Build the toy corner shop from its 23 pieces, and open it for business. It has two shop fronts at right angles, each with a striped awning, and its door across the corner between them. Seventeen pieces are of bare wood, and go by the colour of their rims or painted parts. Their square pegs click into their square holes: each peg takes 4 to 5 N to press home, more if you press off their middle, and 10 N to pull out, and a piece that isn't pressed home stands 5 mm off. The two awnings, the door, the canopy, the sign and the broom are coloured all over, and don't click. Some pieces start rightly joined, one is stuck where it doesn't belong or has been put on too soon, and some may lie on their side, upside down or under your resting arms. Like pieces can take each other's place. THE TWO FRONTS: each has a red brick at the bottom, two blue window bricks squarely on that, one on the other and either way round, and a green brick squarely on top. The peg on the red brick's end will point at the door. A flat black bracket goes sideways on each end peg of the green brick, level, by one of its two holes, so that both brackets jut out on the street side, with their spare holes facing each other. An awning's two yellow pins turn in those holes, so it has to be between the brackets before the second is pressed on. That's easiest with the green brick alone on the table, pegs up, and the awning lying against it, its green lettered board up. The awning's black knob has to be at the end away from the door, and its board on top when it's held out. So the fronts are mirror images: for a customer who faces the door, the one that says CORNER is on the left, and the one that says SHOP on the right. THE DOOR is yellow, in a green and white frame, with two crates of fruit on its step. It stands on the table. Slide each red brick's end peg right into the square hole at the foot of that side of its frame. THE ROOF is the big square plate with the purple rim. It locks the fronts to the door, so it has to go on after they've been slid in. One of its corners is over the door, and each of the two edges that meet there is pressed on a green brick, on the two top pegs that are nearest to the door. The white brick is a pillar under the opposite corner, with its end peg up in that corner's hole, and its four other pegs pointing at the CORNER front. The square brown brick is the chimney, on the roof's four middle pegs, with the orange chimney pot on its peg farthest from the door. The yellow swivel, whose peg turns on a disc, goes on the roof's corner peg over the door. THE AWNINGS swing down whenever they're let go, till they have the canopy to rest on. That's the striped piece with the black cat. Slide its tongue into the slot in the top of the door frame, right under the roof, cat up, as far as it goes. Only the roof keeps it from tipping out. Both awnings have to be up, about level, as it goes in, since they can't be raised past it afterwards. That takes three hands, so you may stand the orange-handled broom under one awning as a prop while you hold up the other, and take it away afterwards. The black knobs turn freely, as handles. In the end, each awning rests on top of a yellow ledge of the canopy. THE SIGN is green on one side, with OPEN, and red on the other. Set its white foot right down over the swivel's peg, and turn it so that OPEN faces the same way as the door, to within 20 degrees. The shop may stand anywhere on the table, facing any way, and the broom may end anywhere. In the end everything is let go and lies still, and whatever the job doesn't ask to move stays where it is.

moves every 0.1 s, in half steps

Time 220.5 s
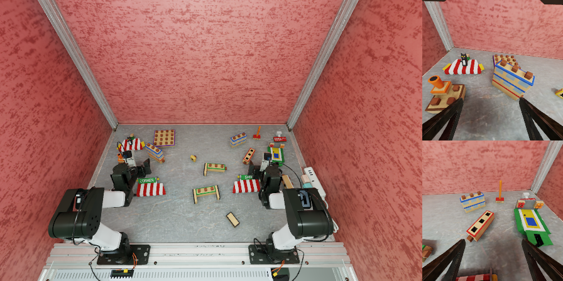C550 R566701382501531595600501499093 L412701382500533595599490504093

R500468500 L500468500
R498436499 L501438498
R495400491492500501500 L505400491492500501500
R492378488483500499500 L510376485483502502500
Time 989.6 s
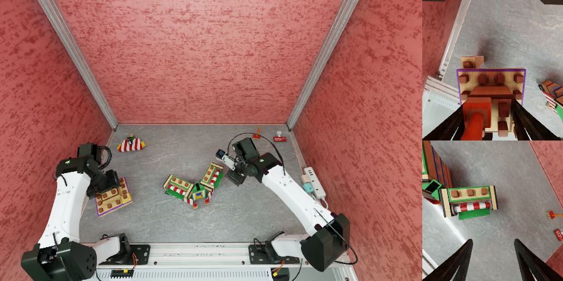C550 R526677354474587542553476582068 L400680332489598516587502549063

L481476529512500505490
L481478529512500505490
L484480526512500505490
L486482523512500505490
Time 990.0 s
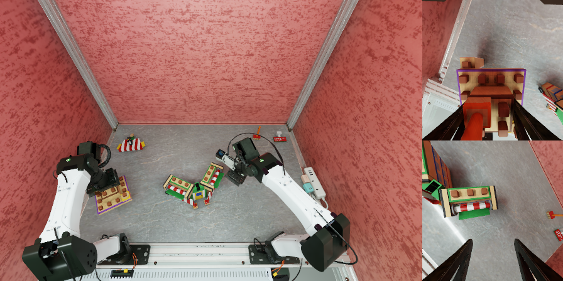C550 R526677354474587542553476582068 L398681334489598517587502549063

L487480518512498505490
L488480514510498503490
L490482509509498505490
L491482508507498504490
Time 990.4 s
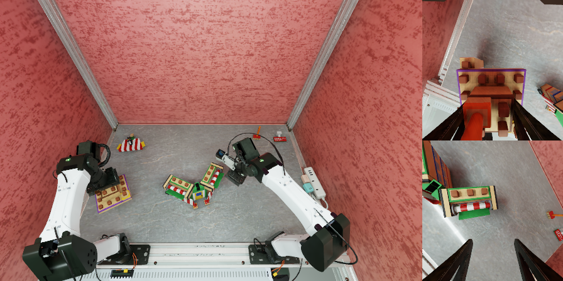C550 R526677354474587542553476582068 L398681335489598518587501549063

L491482508507498504490
L492482506507498504490
L492482506507498504490
L492482506507498504490
L492482506507498504490
L492482506507500504490
L492482506507500504490
L494482508507500504490
L495482506507500504490
L495482506507500504490
L495482506507500504490
L495482506507500504490
L495482506507500504490
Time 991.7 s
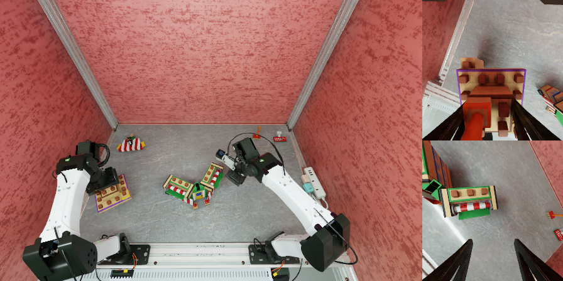C550 R526677354474587542553476582068 L397680336488597519587501549063

L495484506506498502490
L497488503
L497492500
L498496499
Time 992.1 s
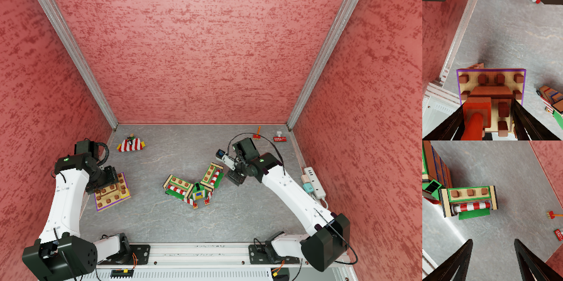C550 R526677354474587542553476582068 L397679336488597521587501549063

L498496499
L498496499
L498496499
L498496499
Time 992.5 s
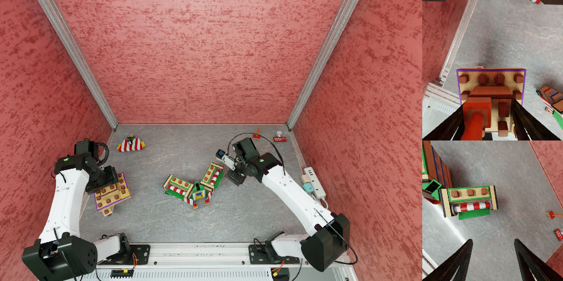C550 R526677354474587542553476582068 L397679336488597521587501549063

hold
hold
hold
hold
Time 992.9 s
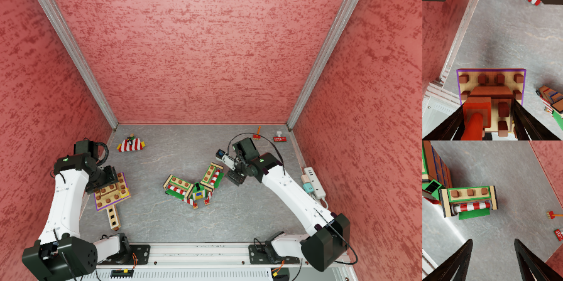C550 R526677354474587542553476582068 L397678336487597522587501549063

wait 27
L501500498
L501502498
L503502497
hold
hold
L503502497
L501504498
L501504498
L501504498
L501504498
L501504498
L501504498
L501504498
L501504498
L501504498
L501504498
L501504498
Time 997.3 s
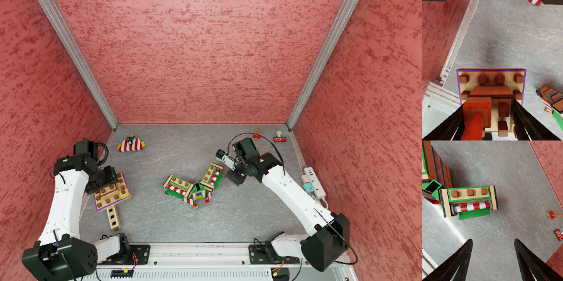C550 R526677354474587542553476582068 L397678336487597522587501549063

hold
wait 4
L500502500
L500504503
L500504503502502501490
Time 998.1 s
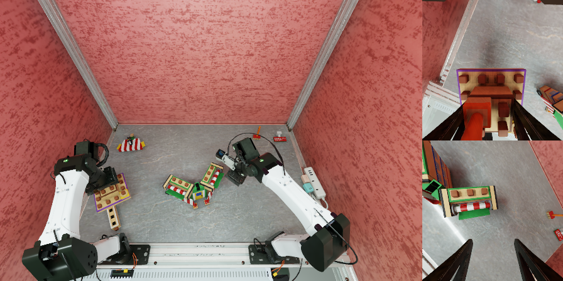C550 R526677354474587542553476582068 L397679335487597521587501549063

L499502504
L499500504
L498498506
L498498506
L498498506
L499498504
L499498504
L499498504
L499498504
L499498504
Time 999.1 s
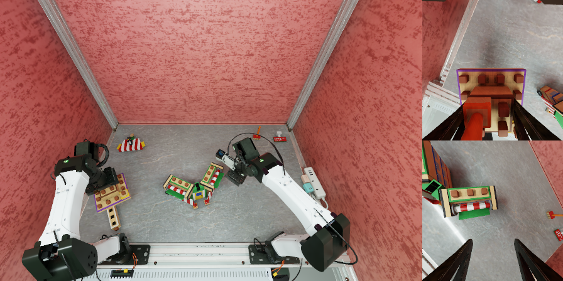C550 R526677354474587542553476582068 L397679335487597521587501550063

L499498504
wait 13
L500502500
L500504500
L500506500
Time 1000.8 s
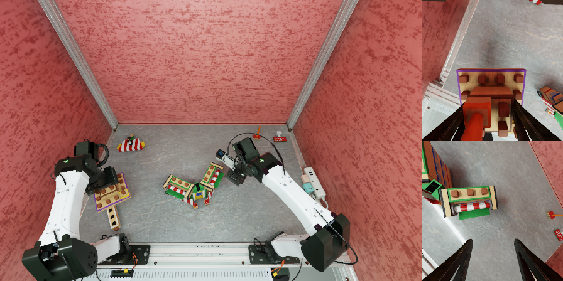C550 R526677354474587542553476582068 L397679336487597522587501549063

L500506500
L501508498
L500510497
L501512496
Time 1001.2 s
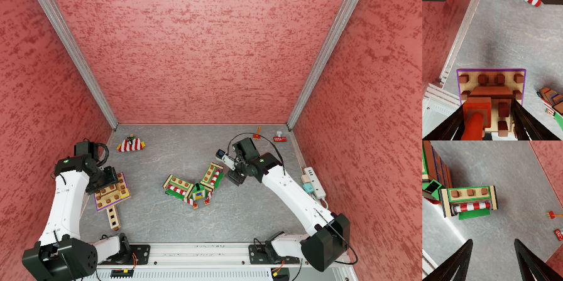C550 R526677354474587542553476582068 L397679337486596523587501549063

L501514496
L501514496
L501514496
L501512496
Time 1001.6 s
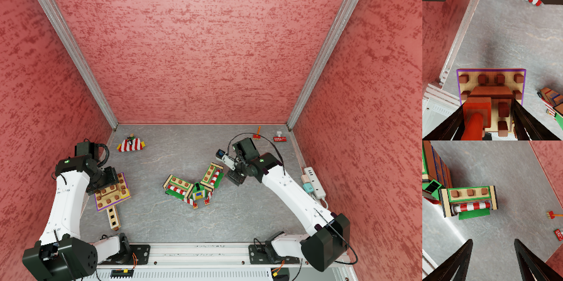C550 R526677354474587542553476582068 L397680337487596523587501549063

L502512494
L502510494
L502508494
L501508496
L501506496
L501506496
L502506494
L502508494
L502508494
L501508493
L501506493
L502508494
L507518488494500495490
L514528480491500492490
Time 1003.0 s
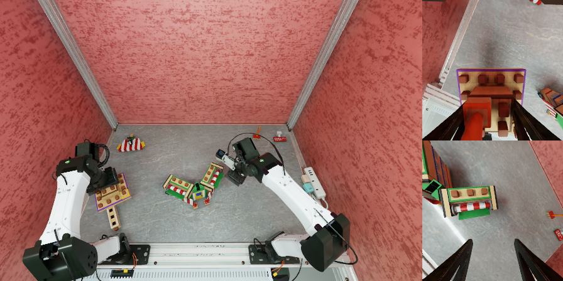C550 R526677354474587542553476582068 L397681336487597522587501549063

L517534473486500488490
L523534470483500486490
L526530469482500485490
L529532465480500483490
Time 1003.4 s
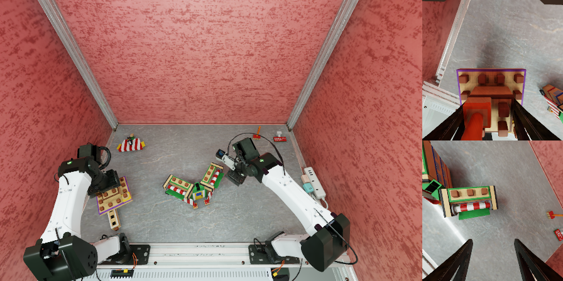C550 R526677354474587542553476582068 L398684334490598518587500549063

L524528468482498485490
L520524473485498487490
L517518480488498490490
L514518483489498491490
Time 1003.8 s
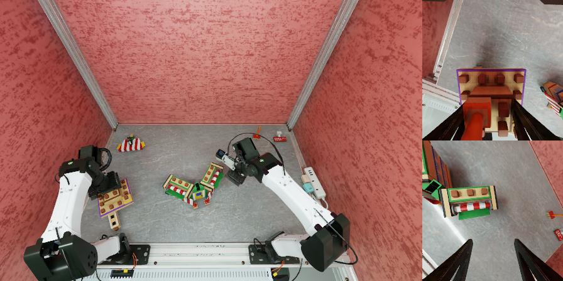C550 R526677354474587542553476582068 L399685333492598516587499549063

L505508494495498496490
L495498506503498503490
L487488515509498508490
L480476525515498513490
L483478520514498509490
L488480514511498506490
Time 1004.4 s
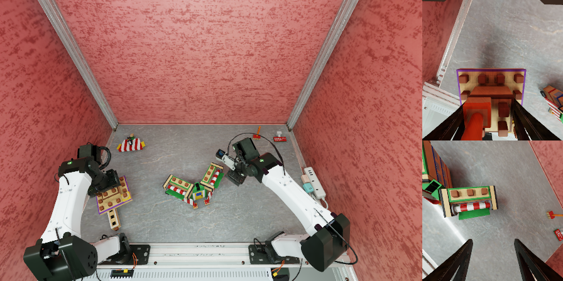C550 R526677354474587542553476582068 L397684335488597520587501549063

L496486507507498504490
L499490504
L499492502
L499492502
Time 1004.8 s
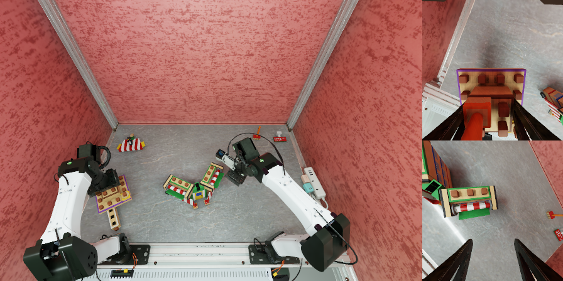C550 R526677354474587542553476582068 L397683336487597521587501549063

L499492502
L499492502
L499492502
L499492502
L500494503
L500494503
L500492503
L500494500
L491494529503506500490
L484496557500514500490
L476502582500520500490
L473512595501524498490
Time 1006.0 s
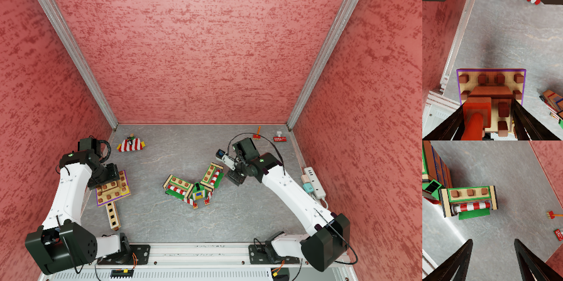C550 R526677354474587542553476582068 L394683344487597521590503543063

L474514588503524497490
L474516585503524497490
L474518588504524498490
L475522583503524497490
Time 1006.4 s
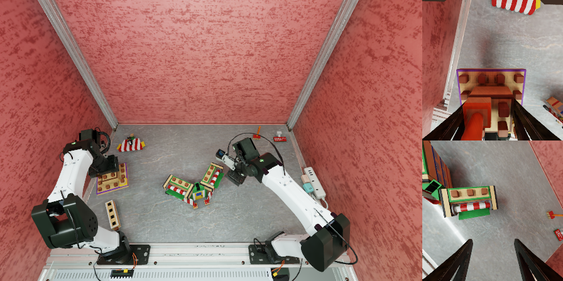C550 R526677354474587542553476582068 L390686357489597521594503533063

L473530582504524495490
L472534581504524495490
L473536576504524495490
L474542575505524497490
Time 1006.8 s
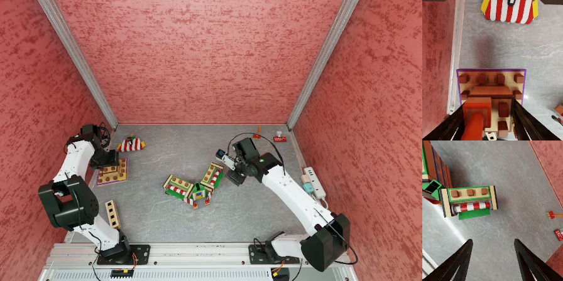C550 R526677354474587542553476582068 L385692368492597522597503522063

L475546570505522497490
L476546563505520497490
L484530547504514495490
L488528537505512497490
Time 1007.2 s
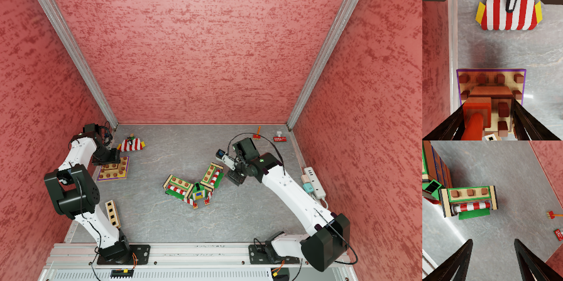C550 R526677354474587542553476582068 L381699376494597522599503514063

L493528528504510495490
L494532526504508495490
L495536522502506494490
L496532517502504494490
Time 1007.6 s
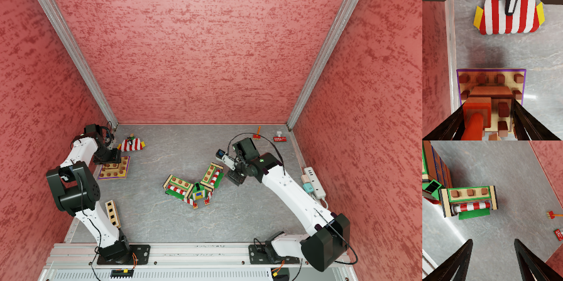C550 R526677354474587542553476582068 L380703379494597524599503510063

L498528512502504494490
L502530507501502493490
L503534503501502493490
L505540497498500493490
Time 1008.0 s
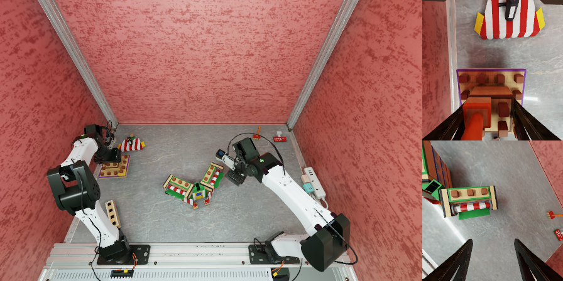C550 R526677354474587542553476582068 L379704381494596526599504509063

L507540495496500492490
L505534497496500492490
L504528498496500492490
L505524497496500492490
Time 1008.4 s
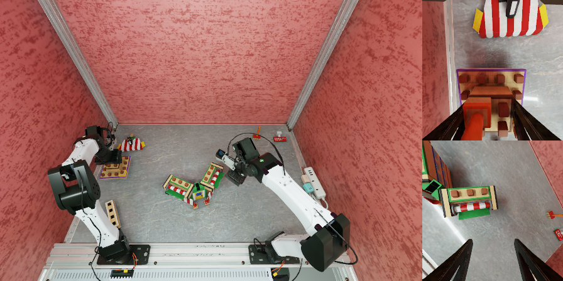C550 R526677354474587542553476582068 L379706381494596526600504509063

L507522495496500492490
L507522495496500492490
L507520495496500492490
L507522495496500492490
L507520495496500492490
L507522495496500492490
L507522495496500492490
L507522495496500492490
L507520495496500492490
L507520495496500492490
L505518494498500493490
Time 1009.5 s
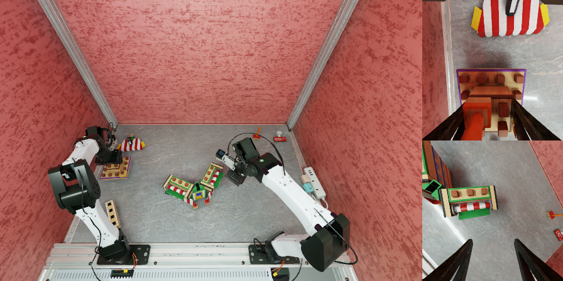C550 R526677354474587542553476582068 L379707381495597525600503509063

L504516495
L504514495
L504514495
L505512494
L505512494
L505514494
L505512494
L505512494
L505512494
L505512494
L505512494
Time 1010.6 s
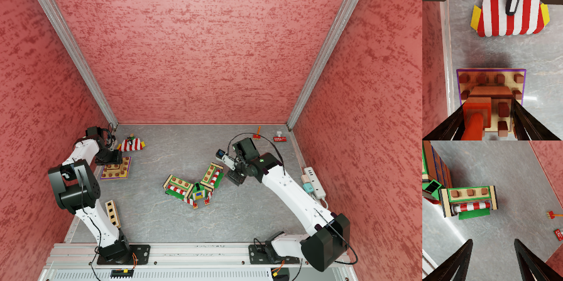C550 R526677354474587542553476582068 L379707381496597526600502509063

L504510495
L503508497
L501506498
L501506498
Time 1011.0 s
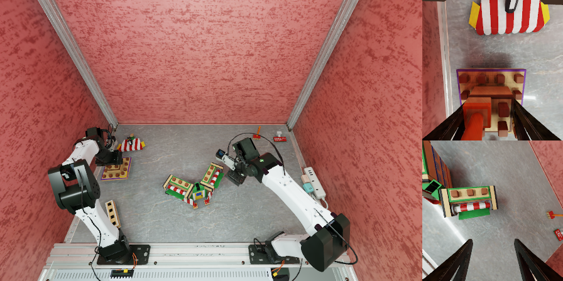C550 R526677354474587542553476582068 L380708380497597525600501509063

L501506498
L501504498
L501504498
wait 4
L500514500
L500520500
L500520500
L499518502
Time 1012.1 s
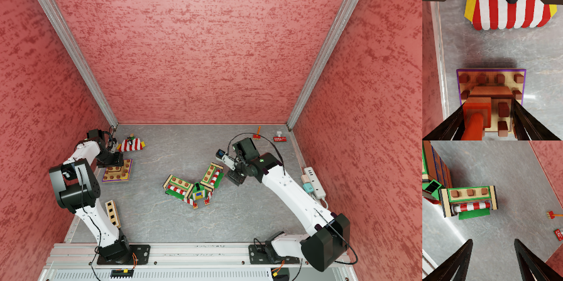C550 R526677354474587542553476582068 L380711379498597524600500509063

L499512504
L498510506
L499510504
L499510504
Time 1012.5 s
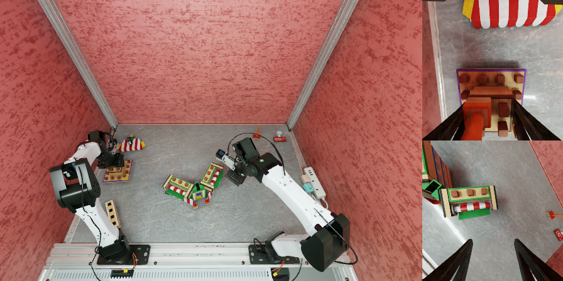C550 R526677354474587542553476582068 L380713380498597524600500509063

L499510502
L497510503
L497506503
L499502504
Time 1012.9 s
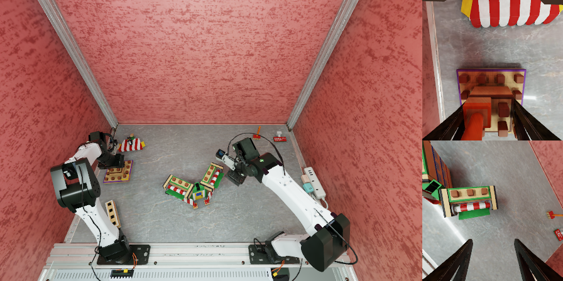C550 R526677354474587542553476582068 L380715380497597525600500509063

hold
hold
hold
L500502500500500500528
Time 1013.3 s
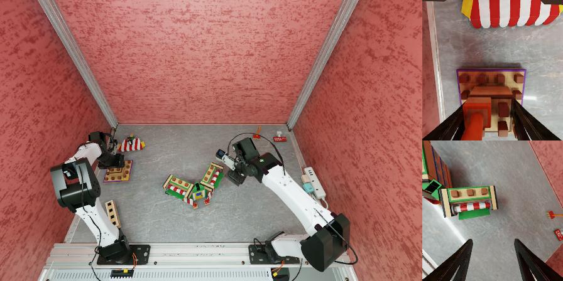C550 R526677354474587542553476582068 L380715380497597525600500509067

L500502500500500500528
L500502500500500500519
L501502496
L501504496
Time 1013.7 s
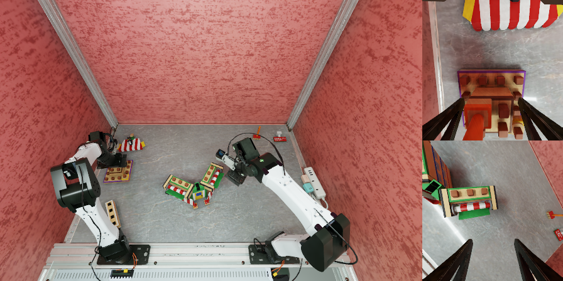C550 R526677354474587542553476582068 L379714381497596526600501509089

L502504494
L503474487
L504446477
L507414451496496499500
L508382431500492500500
L511382418503488503491
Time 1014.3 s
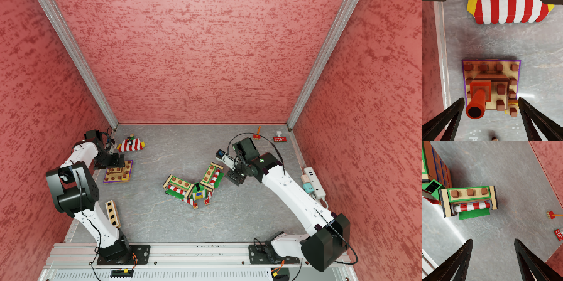C550 R526677354474587542553476582068 L380705375497597525599500511088

L514404408502486501491
L520442397496484499494
L523470391490480497494
L523478391490480497494
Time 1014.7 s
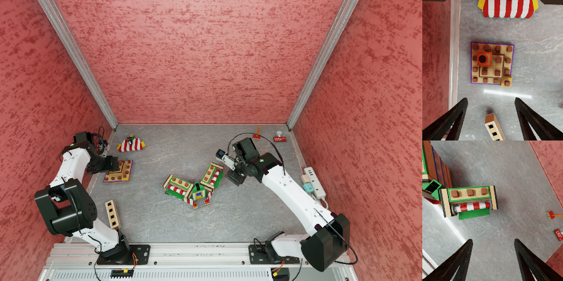C550 R526677354474587542553476582068 L383696362496596526599500516077

L520472394494478498500
L520474394497478500494
L523482394496478502494
L525488396494478501500
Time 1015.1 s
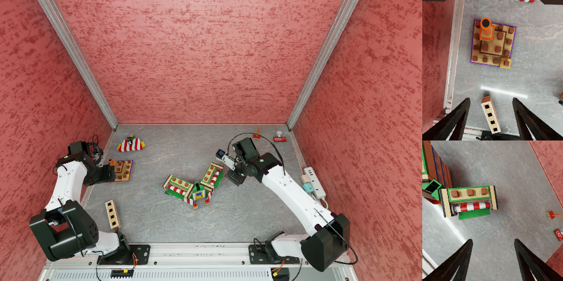C550 R526677354474587542553476582068 L386692348494596527597499525070

L523498397494478501500
L523506397494476501500
L526512397494476501500
L526520400494476501500
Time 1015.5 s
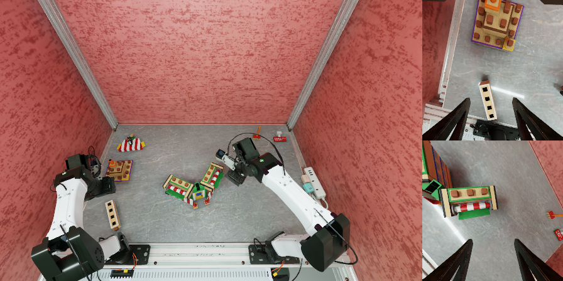C550 R526677354474587542553476582068 L390693334492596526594499533070

L525528404494476501500
L523532410494478501500
L515522435494482501500
L510524451494484501500
